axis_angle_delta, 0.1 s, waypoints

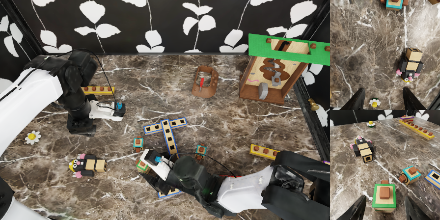R 202 64 62, 42 81 -41, 88 -47 -1, 57. L 300 233 143, 1 1 -100, -99 -10 -1, 56. Camera 1 5 712, 53 1 -85, 0 -100 -1

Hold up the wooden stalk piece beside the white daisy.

right position: 0.2 0.6 0.0; rotation: 0.70 -0.71 0.05 2.0
left rotation: -0.01 -0.30 0.95 0.6; gripper: 5.7
